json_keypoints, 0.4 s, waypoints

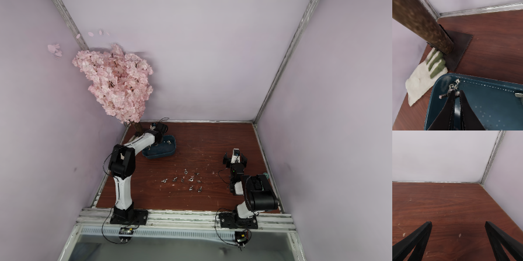R 363 -318 111, 97 -13 -22, -12 -99 7, 93. L 488 273 92, 45 52 -73, 36 -85 -39, 9. Camera -101 -86 930, 63 3 -77, 3 -100 -1
{"right": {"points": [246.9, -302.0, 137.7, 369.4, -262.1, 106.6, 356.0, -373.7, 114.9]}, "left": {"points": [434.1, 210.4, 178.6, 493.2, 260.6, 85.9, 482.7, 285.4, 97.2]}}

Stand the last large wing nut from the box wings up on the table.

{"right": {"points": [246.8, -301.9, 137.6, 369.4, -262.0, 106.6, 356.0, -373.5, 114.9]}, "left": {"points": [283.2, 128.4, 237.8, 347.8, 164.7, 142.9, 342.9, 183.2, 148.7]}}
